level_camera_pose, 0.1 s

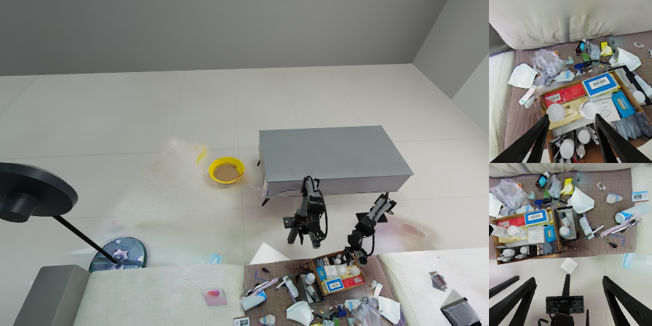R 370 1291 509, 3 88 -47, -100 1 -5, 93. L 622 1380 417, -6 72 -69, -100 0 9, 64. Camera 1601, 0 76 65, 100 0 0
R593823377503588453400501495093 L656845354494572431400500509064

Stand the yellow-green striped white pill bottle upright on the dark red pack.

L651846354497571429400502506064
